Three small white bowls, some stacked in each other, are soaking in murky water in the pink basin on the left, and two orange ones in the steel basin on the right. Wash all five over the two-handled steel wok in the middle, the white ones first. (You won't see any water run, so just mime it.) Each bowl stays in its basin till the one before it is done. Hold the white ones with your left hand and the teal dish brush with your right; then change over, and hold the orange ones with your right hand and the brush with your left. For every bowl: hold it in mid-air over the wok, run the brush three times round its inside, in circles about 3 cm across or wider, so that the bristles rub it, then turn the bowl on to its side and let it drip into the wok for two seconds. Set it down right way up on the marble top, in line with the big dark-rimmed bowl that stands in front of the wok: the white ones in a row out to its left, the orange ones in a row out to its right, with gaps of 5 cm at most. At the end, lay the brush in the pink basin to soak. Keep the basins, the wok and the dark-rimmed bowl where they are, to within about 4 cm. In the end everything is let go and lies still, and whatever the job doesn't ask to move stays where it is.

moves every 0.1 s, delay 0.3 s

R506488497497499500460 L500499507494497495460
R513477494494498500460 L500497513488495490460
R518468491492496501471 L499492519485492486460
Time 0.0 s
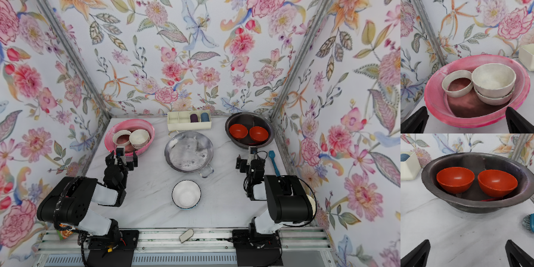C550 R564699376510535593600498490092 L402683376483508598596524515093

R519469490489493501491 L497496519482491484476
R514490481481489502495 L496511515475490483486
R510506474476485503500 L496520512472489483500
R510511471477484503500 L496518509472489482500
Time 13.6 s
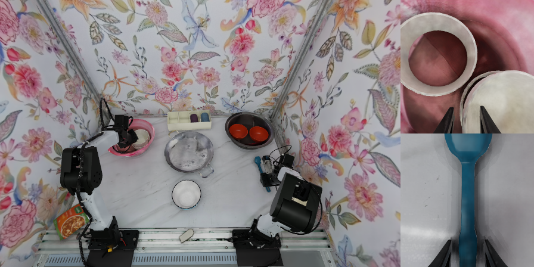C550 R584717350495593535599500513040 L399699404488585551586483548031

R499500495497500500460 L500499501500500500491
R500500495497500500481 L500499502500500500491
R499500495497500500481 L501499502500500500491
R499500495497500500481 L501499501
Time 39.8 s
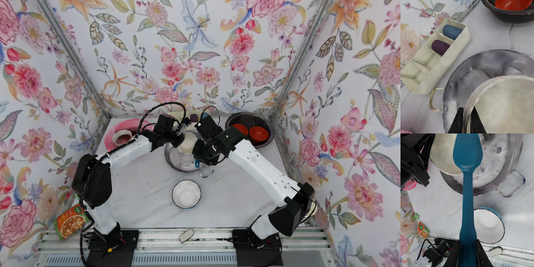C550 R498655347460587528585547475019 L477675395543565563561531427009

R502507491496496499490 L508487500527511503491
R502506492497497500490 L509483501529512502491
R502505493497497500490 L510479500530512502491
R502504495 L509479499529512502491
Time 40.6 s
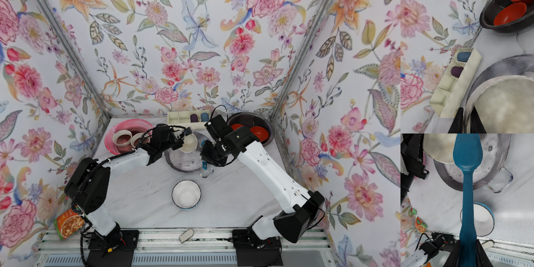C550 R503654344459588524586546477019 L479671395552538576543565438009

L508484493529514501491
L505492495522510501491
L504499496520510502491
L504506495520510503491
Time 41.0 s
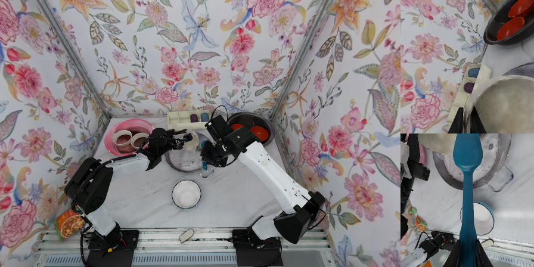C550 R503654344459588524586546477019 L482665394562518576535581452009

L503510493522511504491
L503511491524512504491
L502510492518509503491
L501508493512506502491
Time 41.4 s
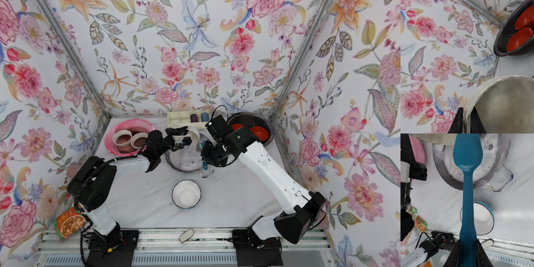C550 R503654344459588524586546477019 L484660393569501572531590469009

L499508494506504501491
L498512496502502501491
L497517498
L497520499498501502491
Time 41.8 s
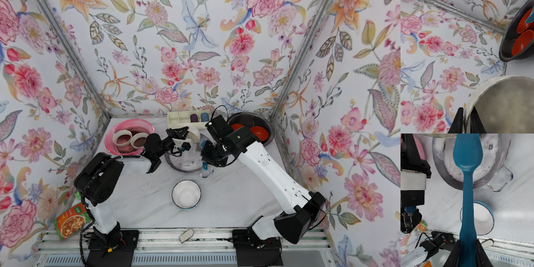C550 R503654344459588524586546477019 L485659392575491566527595483009

L497519500497501502491
L498515501497500502491
L499507500
hold
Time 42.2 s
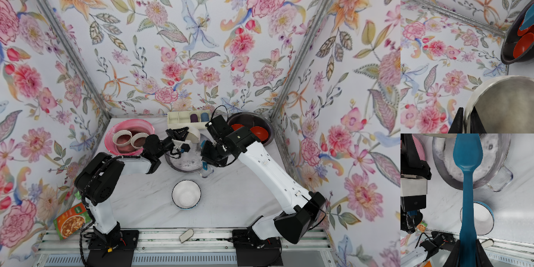C550 R503654344459588524586546477019 L485660390576489564526595485009

hold
hold
hold
hold
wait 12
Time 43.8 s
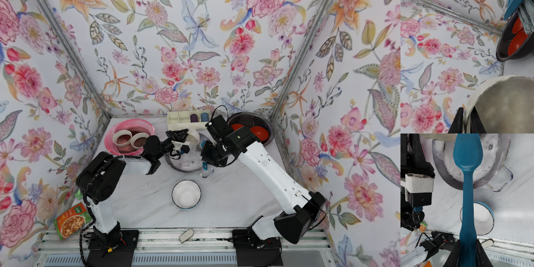C550 R503654344459588524586546477019 L485663391576492564525595483009

hold
L491499490494496497491
L482499479488491494491
L473496471483487491491
L473487470482485488491
L471486472481484487491
L469493475479483487491
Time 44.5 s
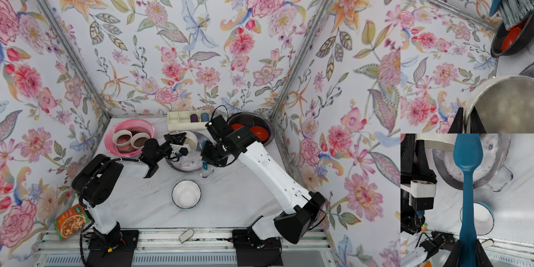C550 R503654344459588524586546477019 L481666386573498568526594476009

L468502475476483488491
L468507475475482489491
L468509474474482489491
L467511473474482489491
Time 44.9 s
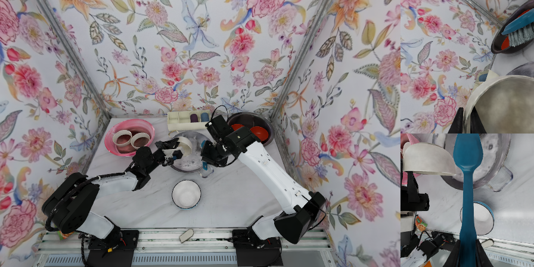C550 R503654344459588524586546477019 L473661375563502577539585466009

L466514473473482490491
L466517472472482491491
L467520471472482492491
L467521471471482492491
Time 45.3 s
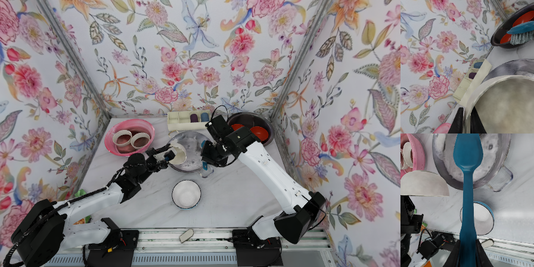C550 R503654344459588524586546477019 L464658365553512584554572456009

L468521473472481492491
L469518474473481491491
L471517475475481491491
L471519476475481490491
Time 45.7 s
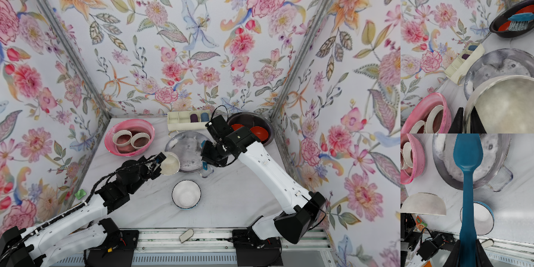C550 R503654344459588524586546477019 L455661354542528586566555449009

L473523477475480491491
L474525478476480491491
L477528479476481491491
L477530481477481490491
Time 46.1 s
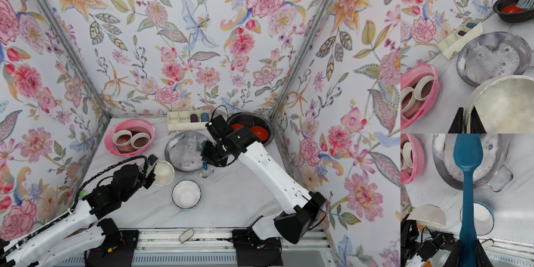C550 R503654344459588524586546477019 L448667346533546583578536449009

L480533482477481490491
L483536482477482490491
L483542482476482490491
L483548481474482491491
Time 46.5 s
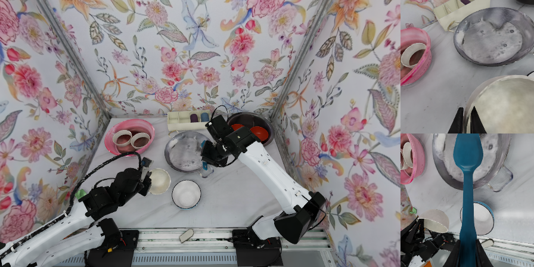C550 R503654344459588524586546477019 L442676339525561575588518456009

L485551481473483491491
L488548481474484491491
L492536485480488493491
L497533488482490494491
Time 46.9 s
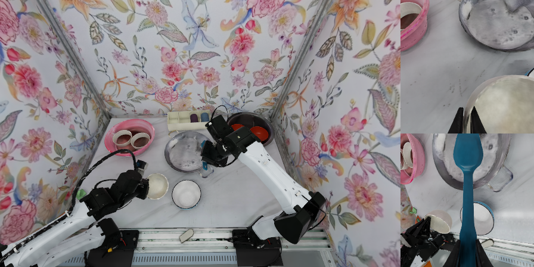C550 R503654344459588524586546477019 L438686335521573565595500470009

L500530492484491494491
L500529495485491494491
L501524497488493494491
L500519497491495496491
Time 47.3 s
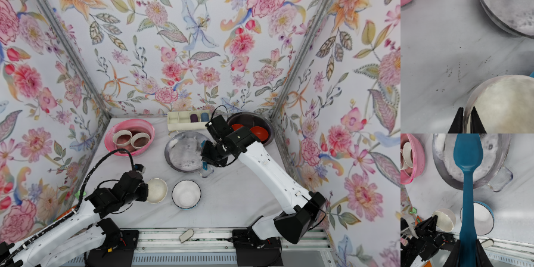C550 R503654344459588524586546477019 L436696332520582554598488482009

L500515496494497498491
L499514496495498500491
L497516495495499501491
L497516495495499502491
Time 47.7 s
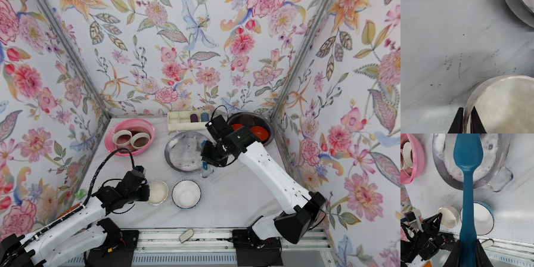C550 R503654344459588524586546477019 L436702332520586547598483489009

L496516495495499502491
L496515496496499502491
L496512496496499502491
L496510496496499502491
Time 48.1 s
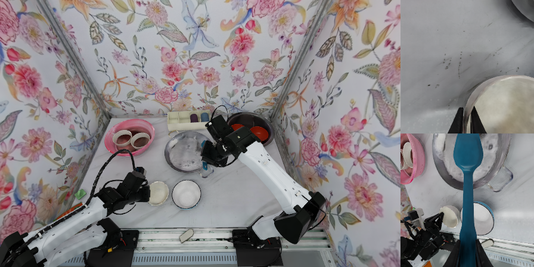C550 R503654344459588524586546477019 L436705331520586546598483490009

L497507497496499502491
L496507496496499502491
L496508496496499502491
L496507496496499502491
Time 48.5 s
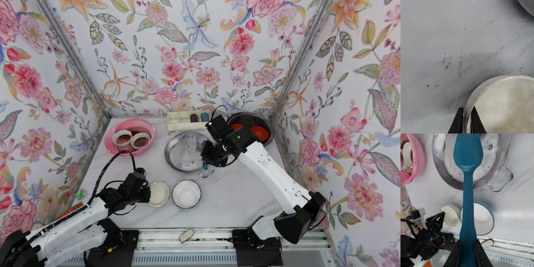C550 R503654344459588524586546477019 L436707331520586546598483490009

L496507496496499502491
L497505496497499501491
L498503496
L498502497
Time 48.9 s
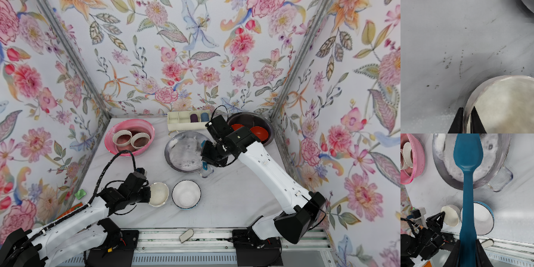C550 R503654344459588524586546477019 L435707331519587545598483491009

L498502497
L499501498
hold
hold
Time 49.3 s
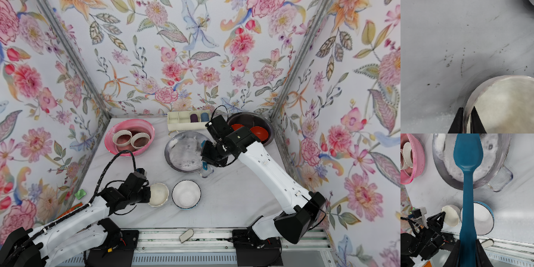C550 R503654344459588524586546477019 L435708331519588544598483491009

hold
hold
L500500500500500500527
L500500500500500500527
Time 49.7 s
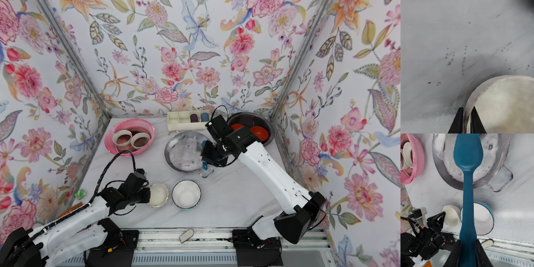C550 R503654344459588524586546477019 L435708330518588543598484492009

L500500500500500500520
hold
hold
hold
L499481501
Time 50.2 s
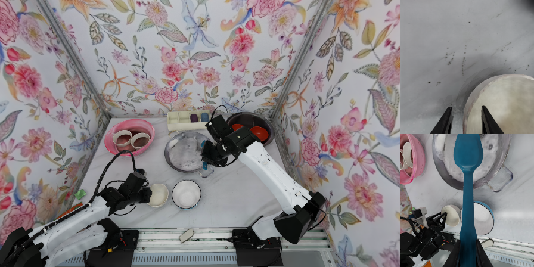C550 R503654344459588524586546477019 L435708330518588543598483492035

L498462501
L496445503
L494440502
L485454504497494503495
L479466508495488505495
L474475516494481505500
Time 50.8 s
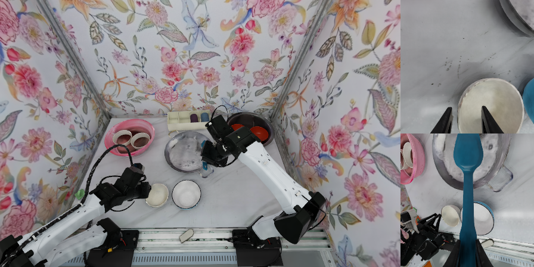C550 R503654344459588524586546477019 L436695333521586547598480493035

L471478524495476505500
L470482529497473505500
L469483532499473504500
L476487523501480503500
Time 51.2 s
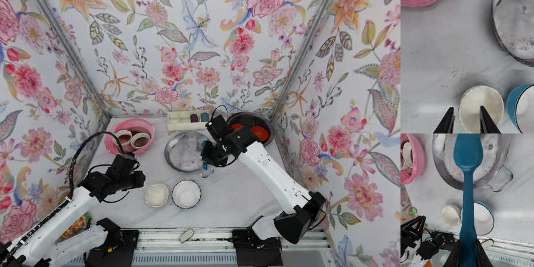C550 R503654344459588524586546477019 L431682338515586549598480505031

L475490525501480503500
L474493529501478503500
L478493526501481503500
L476494529502480504500
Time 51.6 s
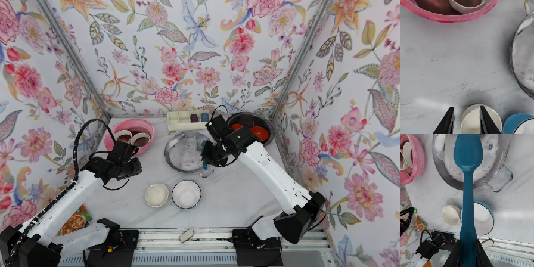C550 R503654344459588524586546477019 L425678348502588548594482529031

L474494532502478503500
L476494529503481503500
L474495531502479504500
L473495531502477504500
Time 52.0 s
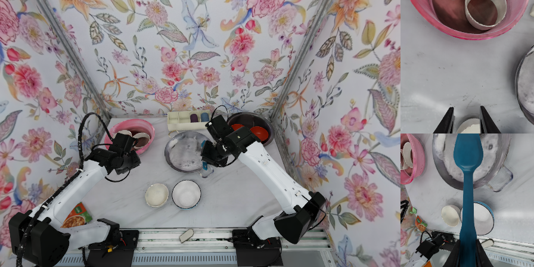C550 R503654344459588524586546477019 L419678356492588547587483546031

L476494527502480504500
L473498526501478504500
L471498526500476504500
L475497522500480504500
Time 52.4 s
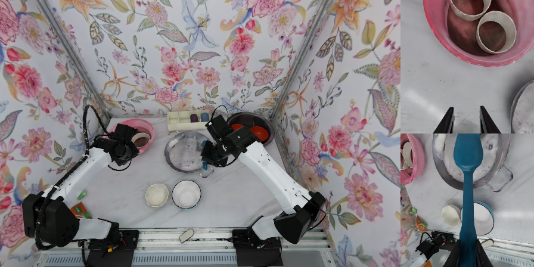C550 R503654344459588524586546477019 L413677366483588545576483562031

L473499523499479505500
L471500523498477505500
L475499519499481505500
L473505519498479505500
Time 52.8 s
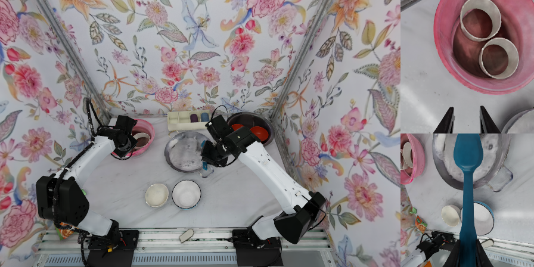C550 R503654344459588524586546477019 L408677376474587542563482576031

L472509518497476504500
L476505517498481504500
L474512517497480505500
L475516515496479505500
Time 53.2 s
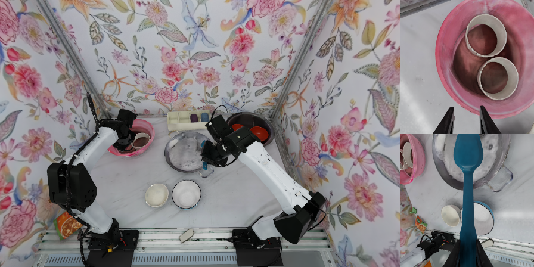C550 R503654344459588524586546477019 L402678384467587537548482586031

L478512514497483505500
L477518512497483505500
L478518507496483505500
L479515512497483505500
